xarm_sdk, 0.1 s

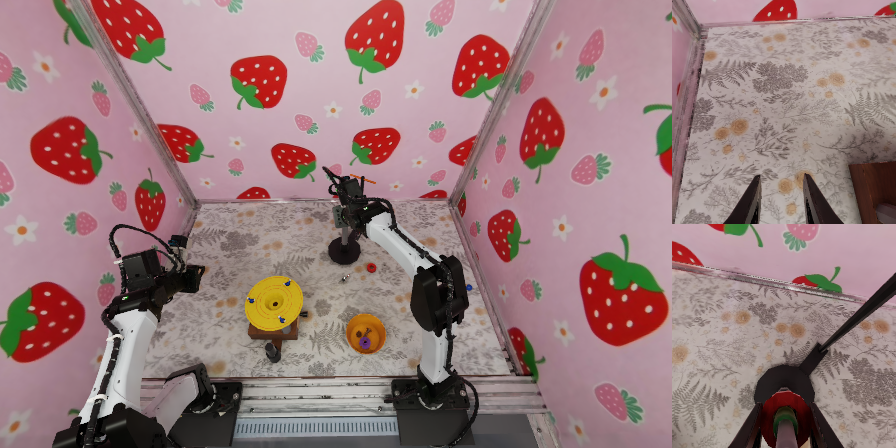R 480 -91 221, 69 14 -71, 20 -98 0, 34. L 289 346 204, 74 -7 -67, -10 -100 0, 31. Camera -126 -56 898, 64 0 -77, -1 -100 -1
right.set_servo_cartesian([480.1, -90.6, 221.2, 179.8, -45.0, 11.7])
right.set_gripper_position(302)
left.set_servo_cartesian([288.9, 345.9, 203.9, 179.7, -48.3, -5.3])
left.set_gripper_position(278)

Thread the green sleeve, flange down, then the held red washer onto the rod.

right.set_servo_cartesian([479.1, -91.6, 221.0, 180.4, -45.7, 11.3])
right.set_gripper_position(465)
left.set_servo_cartesian([288.9, 345.9, 204.0, 179.6, -48.4, -5.2])
left.set_gripper_position(283)
